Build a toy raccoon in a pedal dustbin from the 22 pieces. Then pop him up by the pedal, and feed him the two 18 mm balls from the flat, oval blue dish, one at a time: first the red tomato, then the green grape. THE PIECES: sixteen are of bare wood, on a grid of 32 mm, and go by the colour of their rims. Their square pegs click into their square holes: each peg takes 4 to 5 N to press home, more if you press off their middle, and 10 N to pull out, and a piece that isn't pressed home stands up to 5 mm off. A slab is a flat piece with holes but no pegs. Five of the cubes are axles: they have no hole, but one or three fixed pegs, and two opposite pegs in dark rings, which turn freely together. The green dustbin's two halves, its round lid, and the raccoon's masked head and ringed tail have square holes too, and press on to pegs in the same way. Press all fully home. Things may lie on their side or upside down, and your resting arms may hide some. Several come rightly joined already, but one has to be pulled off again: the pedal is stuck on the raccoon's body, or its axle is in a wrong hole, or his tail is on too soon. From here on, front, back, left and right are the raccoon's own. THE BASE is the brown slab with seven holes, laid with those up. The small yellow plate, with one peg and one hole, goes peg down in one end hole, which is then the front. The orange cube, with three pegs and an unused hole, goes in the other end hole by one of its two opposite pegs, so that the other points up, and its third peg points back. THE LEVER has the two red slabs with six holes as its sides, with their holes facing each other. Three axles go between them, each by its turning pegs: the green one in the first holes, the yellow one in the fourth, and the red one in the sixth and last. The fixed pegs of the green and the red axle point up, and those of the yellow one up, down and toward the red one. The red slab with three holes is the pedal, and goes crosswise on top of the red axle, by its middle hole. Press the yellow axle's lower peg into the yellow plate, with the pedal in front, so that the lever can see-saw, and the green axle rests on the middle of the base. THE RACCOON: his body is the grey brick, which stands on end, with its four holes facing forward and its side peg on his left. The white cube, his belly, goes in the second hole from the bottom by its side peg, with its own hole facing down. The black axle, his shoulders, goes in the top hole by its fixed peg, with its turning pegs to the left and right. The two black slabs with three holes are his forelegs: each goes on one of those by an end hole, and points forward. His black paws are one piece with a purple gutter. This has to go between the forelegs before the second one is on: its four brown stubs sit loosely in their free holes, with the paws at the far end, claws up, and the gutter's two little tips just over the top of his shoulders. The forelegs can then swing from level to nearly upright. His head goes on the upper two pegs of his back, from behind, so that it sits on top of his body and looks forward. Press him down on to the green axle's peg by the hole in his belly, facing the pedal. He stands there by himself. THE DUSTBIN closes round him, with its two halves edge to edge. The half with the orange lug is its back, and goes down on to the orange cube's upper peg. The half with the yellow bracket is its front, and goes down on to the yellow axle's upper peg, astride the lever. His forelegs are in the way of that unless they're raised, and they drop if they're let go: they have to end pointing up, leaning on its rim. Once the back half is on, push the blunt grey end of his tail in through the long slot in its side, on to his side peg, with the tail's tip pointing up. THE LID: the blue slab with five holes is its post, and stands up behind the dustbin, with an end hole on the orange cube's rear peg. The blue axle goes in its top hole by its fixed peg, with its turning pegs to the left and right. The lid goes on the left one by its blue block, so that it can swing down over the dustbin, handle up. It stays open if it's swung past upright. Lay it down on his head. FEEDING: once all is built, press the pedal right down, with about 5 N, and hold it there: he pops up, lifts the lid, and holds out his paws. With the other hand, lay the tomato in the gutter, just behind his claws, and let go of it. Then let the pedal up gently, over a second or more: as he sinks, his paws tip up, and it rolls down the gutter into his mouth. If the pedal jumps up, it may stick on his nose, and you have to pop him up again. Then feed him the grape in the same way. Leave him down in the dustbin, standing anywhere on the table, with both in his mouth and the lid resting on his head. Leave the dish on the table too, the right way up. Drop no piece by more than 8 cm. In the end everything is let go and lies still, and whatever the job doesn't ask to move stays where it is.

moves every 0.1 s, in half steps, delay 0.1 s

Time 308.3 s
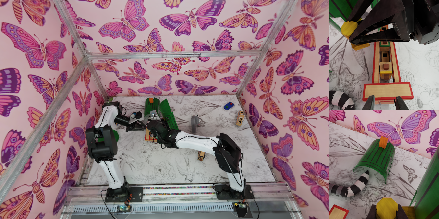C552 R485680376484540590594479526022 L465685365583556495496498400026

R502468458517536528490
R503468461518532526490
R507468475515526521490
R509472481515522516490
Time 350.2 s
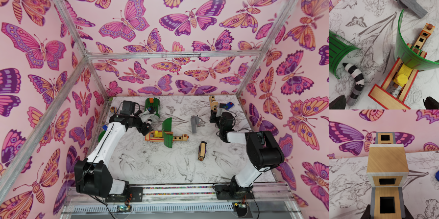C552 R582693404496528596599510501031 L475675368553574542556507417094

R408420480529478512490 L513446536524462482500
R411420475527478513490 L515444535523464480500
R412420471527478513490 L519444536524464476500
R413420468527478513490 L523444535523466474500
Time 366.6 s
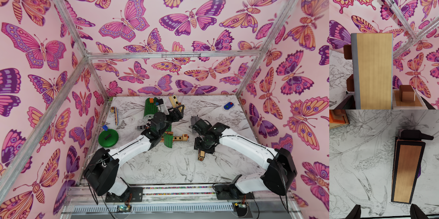C552 R549700333492599506597509478057 L517650379558503581557427462074

R534516473487506483500
R534518473487506485500
R536520472487506485500
R534518473487504485500
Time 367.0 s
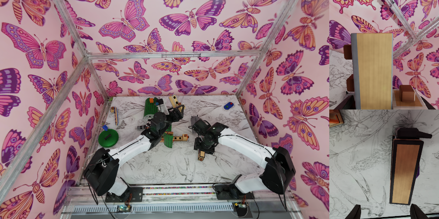C552 R549701333494600505597507476057 L517650379558503581557427462074

R530514476490504486500
R529510479492504488500
R529508479492502488500
R529506479492502488500
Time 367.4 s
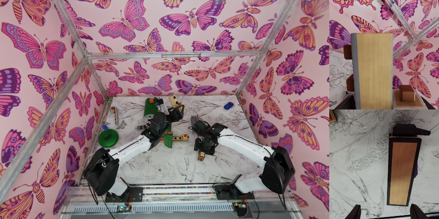C552 R550702332495600503597506475057 L517650379558503581557427462074

R527506479492502488500
R528506481492502488500
R528506481493502490500
R528506481493502490500
R527506479493502490500
R527506479492502488500
R527504479492502488500
R527504479492502488500
R526504482493502490500
R526504482493502490500
R526504482493502490500
R526504482493502490500
R526504482493502490500
R526504482493502490500
R526504482493502490500
R520504483493502492500
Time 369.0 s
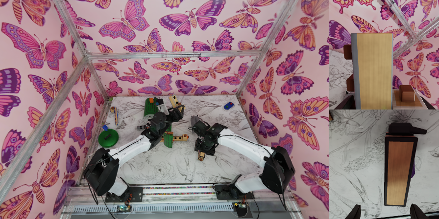C552 R551703331497600502597504475057 L517650379558503581557427462074

R513502488496500495500
R508500493
R509500495
R507498496
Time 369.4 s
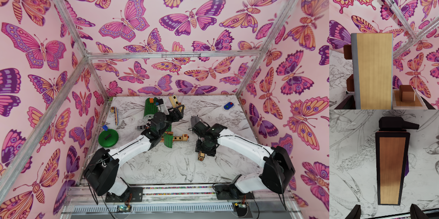C552 R553703330499600501597501475057 L517650379558503581557427462074

R507498496
R507498496
R507498496
R507498496
R506498494
R505498496
R503498497
R503498497
R503498497
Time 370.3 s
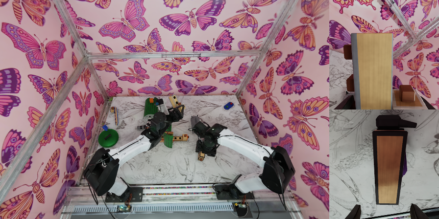C552 R553703330500600500597500475057 L517650379558503581557427462074

R503516497
R503530497500502500500
R502532499
R496528507504502505500
R491524511506502505500
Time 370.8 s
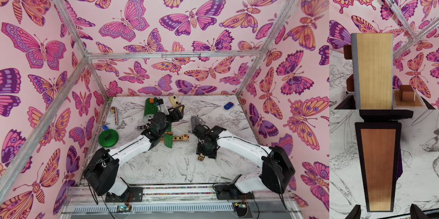C552 R555708328502600498597498475057 L517650379558503581557427462074

R491524511504502505500
R491522511504502505500
R491518511
R493518511
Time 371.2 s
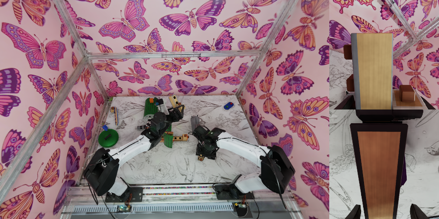C552 R554711328501600499597499475057 L517650379558503581557427462074

R493518511
R494522508
R495518506
R496512507
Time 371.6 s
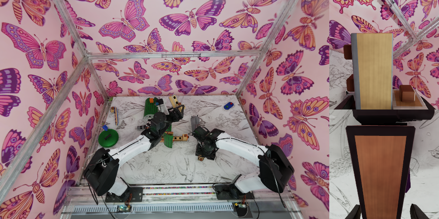C552 R554713328500600499597499474057 L517650379558503581557427462074

R494506508
R494506508
R495506506
R495506506
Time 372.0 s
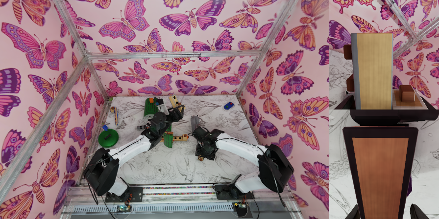C552 R554713328500600500597500474057 L517650379558503581557427462074

R495506506
R495504506
R495504506
R495504506
R495504506
R495504506
R495504506
R497502503
hold
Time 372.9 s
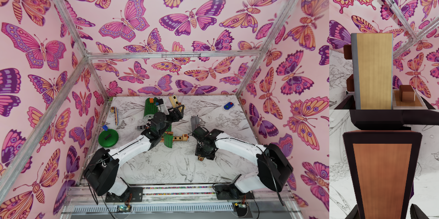C552 R554714329500600500597500474057 L517650379558503581557427462074

hold
hold
R498500499500500500460
R498500499500500500460
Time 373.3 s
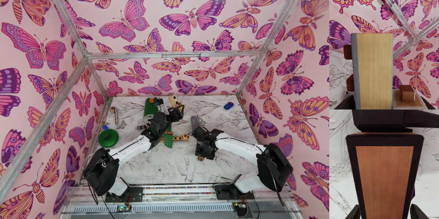C552 R554714329500600500597500474048 L517650379558503581557427462074

R498500499498500501461
R499500498498500501470
R499500498498500501470
R499500498500500500470
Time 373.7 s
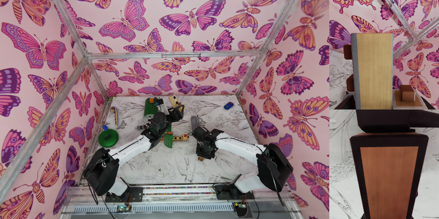C552 R554714329500600500597500474031 L517650379558503581557427462074

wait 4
R496476501499500502490 L503498495505508509490
R493450504499500504490 L505498490507514517490
R486422510503498510490 L505498484513520523490
R479400519507498517490 L509494476516524526490
R482402518508496519490 L513492475516526524490
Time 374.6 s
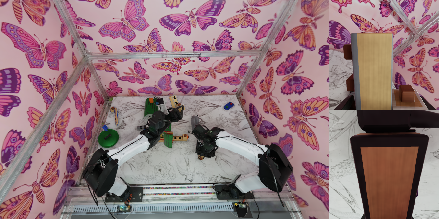C552 R552709330498600500596502474031 L517650378561505579560431458074

R484402515508494520490 L515496473516526526490
R483404513507492523490 L514498471518528526490
R479400515510490526490 L513498469518528526490
R478392517514488531490 L511494467520530525490
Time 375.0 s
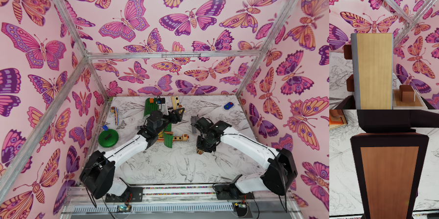C552 R549696334488599504596512474031 L518650375569508572562442448074

R477388515516486533490 L510496465520530525490
R477388515519486534490 L510496465522532525490
R478386511521484533490 L510496464522532523490
R481386508521484533490 L509496462523532522490
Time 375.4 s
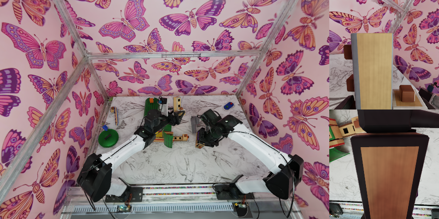C552 R547684337477597509594525478031 L518650372575510565561452437074

R483384505523484533490 L509494460523532520490
R486382502525482534490 L508494458525532520490
R487380498527482534490 L508494458525532520490
R488380495528480531490 L506496456524532518490
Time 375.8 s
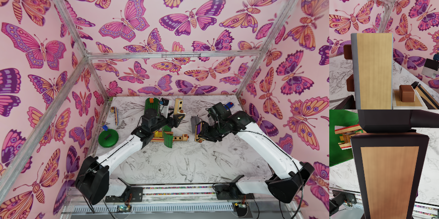C552 R545668339461591517590541486031 L518649367583511555555466424074

R489378491532478530490 L503496455524534518490
R490378486535476531490 L502494451526536517490
R491394484533478527490 L502494453526534515490
R488394483539474526490 L501492448527538515490
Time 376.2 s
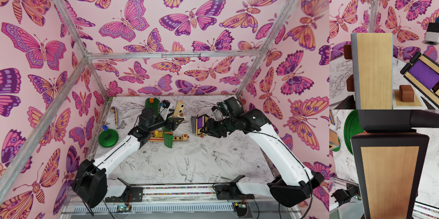C552 R545654339449583524585553498031 L517648362589513544546479414074

R484394482543470525490 L498490440531542513490
R478398484549466523490 L495488435535544512490
R476402484555462521490 L494484431537546512490
R473410487558462520490 L491484430536546508490
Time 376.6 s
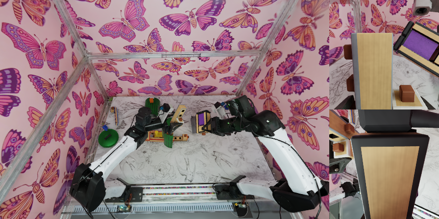C552 R544644336440575529580558515031 L516647355594514531532494405074

R469410493562460519490 L490486432533544507490
R465414496566460518490 L491486436530540503490
R461422495565460516490 L492486440530538501490
R460426493567460513490 L491488444525536501490
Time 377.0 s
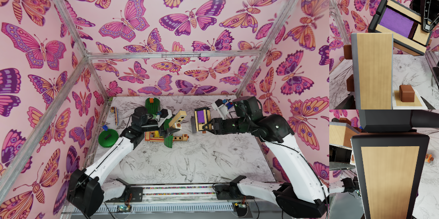C552 R542637335433567533574557535031 L514645348598513518517508402074

R462428493567460513490 L491490450523532499490
R464426492567462513490 L491490457518528499490
R465424490567462515490 L492488461516524499490
R465422488569464514490 L493490464512522498490
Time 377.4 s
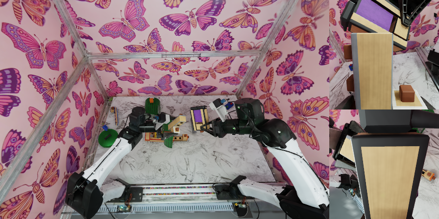C552 R538633334426557536565546561031 L512644341599511505503521402074

R466420485570464516490 L495492470510518499490
R468418483572466516490 L497492478506514498490
R471418480572466516490 L499492484504512499490
R472416477572466516490 L498494488502508499490
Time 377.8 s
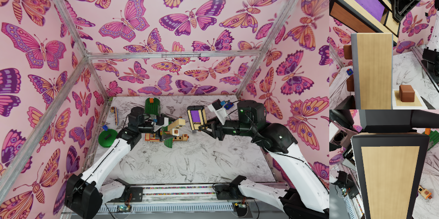C552 R535628332420547537554530579031 L511643338599511500497526404074

R474414477572468516490 L499494490500508500490
R475414472572470516490 L500494492500506500490
R476414470574470517490 L500494492498506501490
R479414467574472517490 L500492494
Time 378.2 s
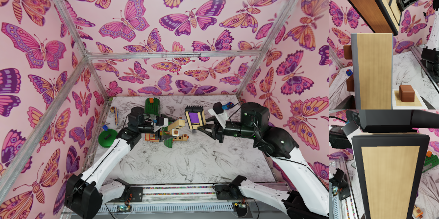C552 R532623330414536537542509590031 L511643338599511499496527404074

R483414465574472517490 L500492494
R485412463574474517490 L500490494
R486412462573474520490 L502490493499506498490
R490414459573476520490 L500488494499506498490
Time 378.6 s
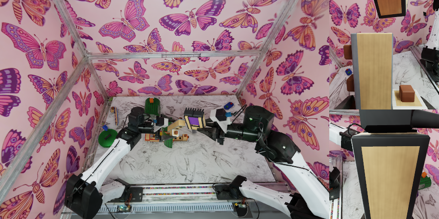C552 R530618326410525535532485594031 L511644338599511499496526404074

R491414457573476520490 L502488493501506498490
R492414454575478521490 L502488493501506498490
R496414451575480521490 L502490493
R498418453575482521490 L502490493
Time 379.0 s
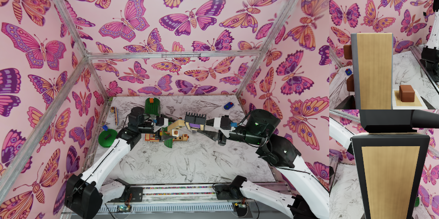C552 R528613322406513531524462589031 L511644338599511499496526404074

R502418451573482521490 L502490493
R501420454574484523490 L502488493
R501426454574484523490 L502490493
R496434459574486523490 L501490496
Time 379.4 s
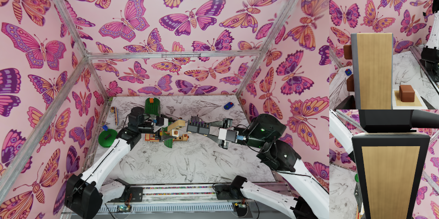C552 R527609318403501525519439577031 L511644338599511499496526404074

R493438464574488523490 L501490496
R484452476574490523490 L501490496
R477464486576492523490 L501490498
R470484497576494523490 L501490498
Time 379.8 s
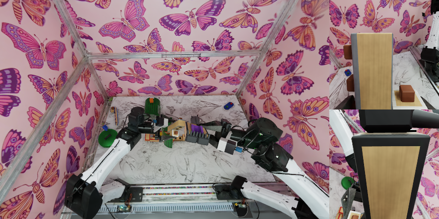C552 R524608316402492519518422559031 L511643337599511498495526404074

R467492502576494523490 L501490498
R467502502576494523490 L501490498
R470506499578496524490 L501490498
R480506489579498526490 L501490498
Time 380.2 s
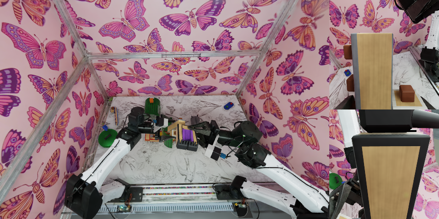C552 R517618320402486513518409538031 L511643337599511498495526404074

R490500480580498528490 L502492499
R498492471576498529490
R501492468571498528490
R505490467567498528490
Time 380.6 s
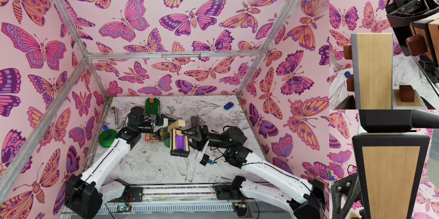C552 R513628321402482508520403516031 L511642337599510497494527404074

R507488469563498527490
R510474472549498525490
R513474475544500522490
R517472480542502521490
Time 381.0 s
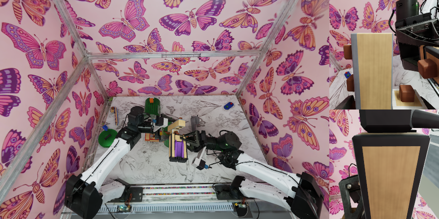C552 R512634320403475502525403494031 L511642337599510497494527404074

R516476483535502519490
R512480492530502516490
R514478498527500515490
R513478502526502515490
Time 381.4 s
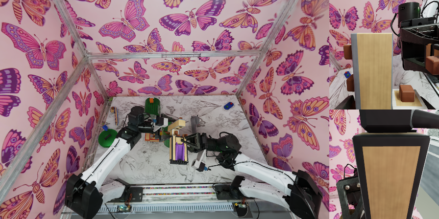C552 R512636318404472498528405483031 L511642337599510497494527404074

R514476504523500514490
R513474502522500512490
R514472504521500513490
R514470498518500511490
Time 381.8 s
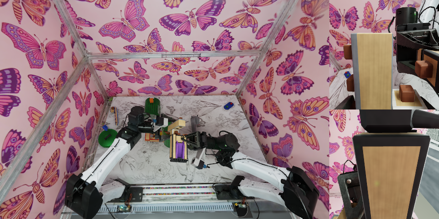C552 R513637321404471498529407479031 L511642337599510497494527404074

R510468493516500512490
R510468491514500510490
R510468491514500510490
R508470491512500511490
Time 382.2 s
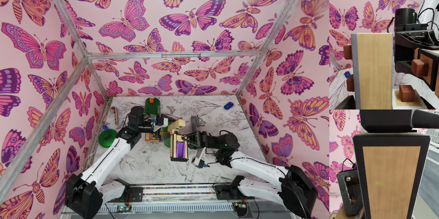C552 R513637321405470497530408476031 L511642337599510497494527404074

R508470493512500511490
R508470493511502509490
R508472493509502510490
R508472493509502510490
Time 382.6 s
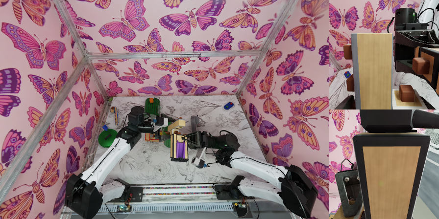C552 R513636321405469496531408475031 L511642337599510497494527404074

R508472493509502510490
R508472493509502508490
R508472493509502510490
R508472493509502510490
R508474493509502508490
R508474493509502508490
R508472493509502510490
R508474493509502508490
R509474495509502508490
R509472495509502510490
R508472493509502510490
R508472493509502510490
R508472493509502510490
R508474493509502508490
R508472493509502510490
R507474496509502508490
R507474496509502508490
R507474496509502508490
R507474496509502508490
R507474496509502508490
R507474496509502508490
R507474496509502508490
R507476496509502508490
R507478496506502506490
R505482496506500505490
R504484499
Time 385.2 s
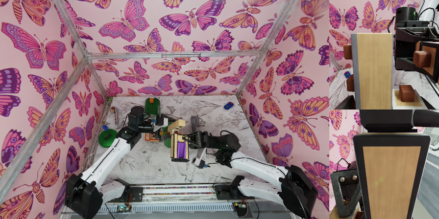C552 R514635320406468495532409473031 L511642337599510497494527404074

R502486499
R502488499
R502488499
R502488501
R502488501
R502488499
R502488499
R500488500
R500488500
R500488500
R502490499
R500490500
R500492500
R502492499
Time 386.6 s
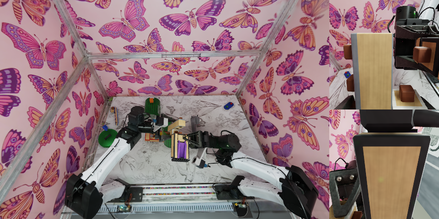C552 R514634320406467495533410472031 L511642337599510497494527404074

R500492500
R500494500
R500494500
R500494500
R500494500
R500494500
R500494500
R500494500
R500494500
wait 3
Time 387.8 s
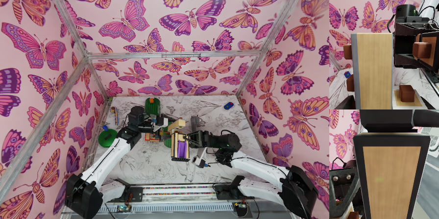C552 R514633320406466495534410472031 L511642337599510497494527404074

hold
R502502506501492502490
R501504510504482505490
R501504510503484503490
R502500506499490504490
R506490498500496506490
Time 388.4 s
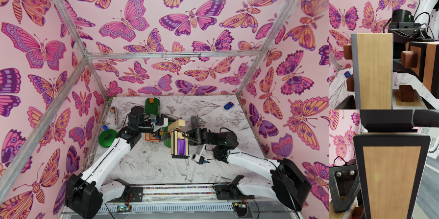C552 R514634323407466491536411472031 L511642337599510497494527404074

R504488501498500507490
R503494510495504504490
R500500515492506502490
R499502517492506500490
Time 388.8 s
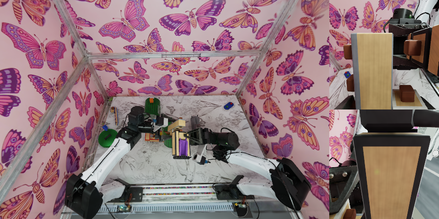C552 R515632322408463489539412471031 L511642337599510497494527404074

R498502515492506500490
R498502515492504500490
R498502515492504500490
R498502515492504500490
R498504513492504500490
R498504513492504500490
R498506513492504500490
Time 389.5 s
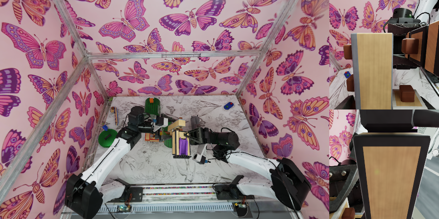C552 R515631323408463490539412471031 L511642337599510497494527404074

R497506511494504500490
R497506511494504500490
R497506511494504500490
R497506511494504500490
R497506509494504500490
R497506509494502500490
R497506509494502500490
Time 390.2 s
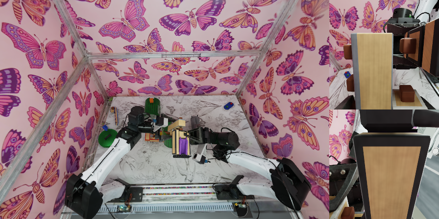C552 R515631323408462491539412472031 L511642337599510497494527404074

R497506509494502500490
R499506509496502499490
R499506509
R499506509
R498506507
R498506507
R498506507
R496506507
R496506507
R498506507
R498506507
R498506507
R498506507
R498506507
R498506507
R498504507
R499504504
R499502504
R499502504
R499502504
R499502504
R499502504
R499504504
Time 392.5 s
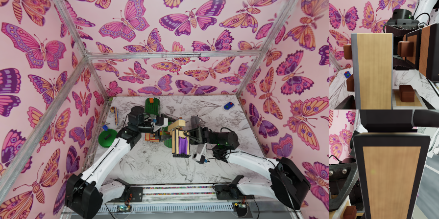C552 R515632324408462491539412472031 L511642337599510497494527404074

R499504502
R499504502
hold
R498504501
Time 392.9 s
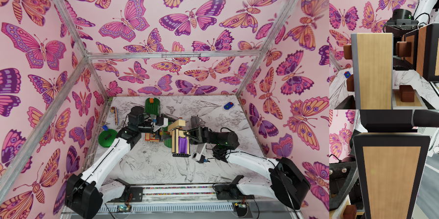C552 R515632324408462492539412473031 L511642337599510497494527404074

hold
hold
hold
hold
R498504501
R498504501
R499504498
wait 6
R501500504498502501490
R502500508
R501498510496504501490
R502498512496506501490
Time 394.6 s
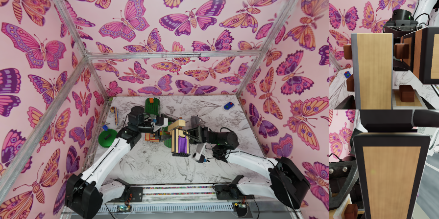C552 R515632325408462493539412473031 L511642337599510497494527404074

R502498514495508504490
R503498516495508504490
R502498514494506502490
R502500512496506501490
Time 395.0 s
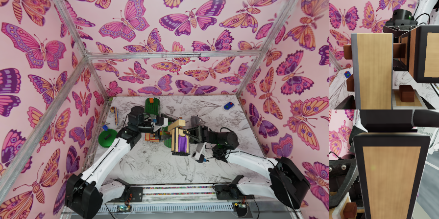C552 R515631326408461494539412473031 L511642337599510497494527404074

R502500512496506501490
R502500512496506501490
R502500512496506501490
R502500512496506501490
R502500512496506501490
R502498512496506501490
R502500512496506501490
R501498510
R502498508
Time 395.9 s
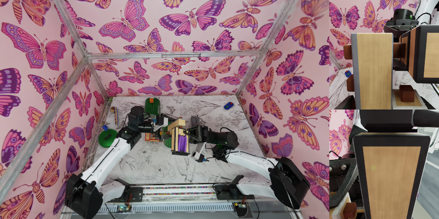C552 R515631326408461495539412474031 L511642338599510498495526404074

R502498508
R502498508
R502498508
R502498508
R502498508
R502498508
R502498508
R502498506
hold
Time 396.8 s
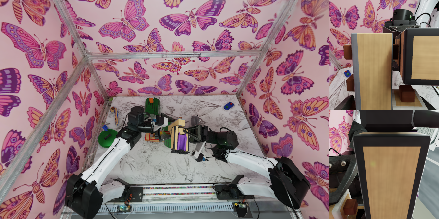C552 R515632327408461498539411474031 L511642338599510497495526404074

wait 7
R503498510498502501490 L501498489502506499490
R504496520496506501490 L504498478502510499490
R506496532494508502490 L503496470501514498490
R507494542493510504490 L505494463503518497490
R509492551493512504490 L505494455503522497490
R510488562491514505490 L505492448505526494490
